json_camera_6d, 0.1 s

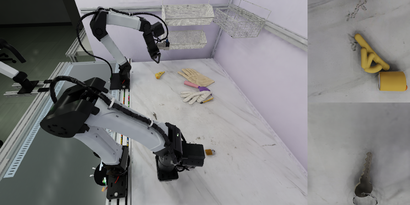R 43 273 539, -1 69 73, 11 72 -68, 39. L 21 -302 958, 32 58 75, 24 71 -66, 65. Camera 615, 0 -68 -73
{"right": {"position": [0.043, 0.273, 0.539], "rotation": [0.994, -0.077, 0.083, 0.113, 0.722, -0.682], "gripper": 0.039}, "left": {"position": [0.021, -0.302, 0.958], "rotation": [0.917, -0.391, -0.084, 0.243, 0.712, -0.659], "gripper": 0.065}}

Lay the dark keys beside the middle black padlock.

{"right": {"position": [0.035, 0.204, 0.555], "rotation": [0.909, -0.296, 0.294, 0.418, 0.659, -0.626], "gripper": 0.040}, "left": {"position": [0.021, -0.301, 0.958], "rotation": [0.917, -0.390, -0.084, 0.242, 0.711, -0.660], "gripper": 0.064}}
